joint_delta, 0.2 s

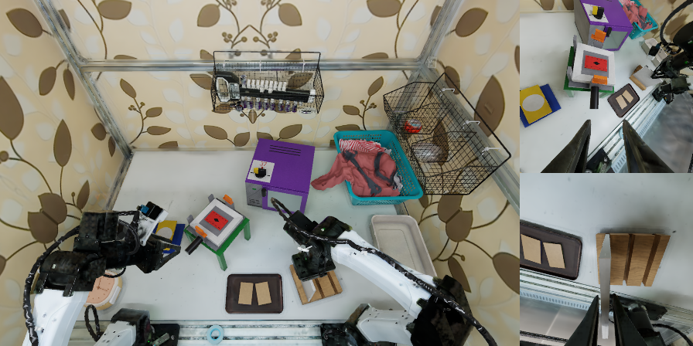R joints 41 73 56 -72 -3 26, 144 -168 112, -2 6 -100, 27 -96 -6, 16. L joints -5 44 60 -71 35 12, 168 193 254, 42 -61 -67, -56 -76 33, 40. Camera -123 -40 907, 63 1 -78, 0 -100 -1

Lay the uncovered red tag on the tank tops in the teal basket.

R524523617410514504513 L500500500500500500499
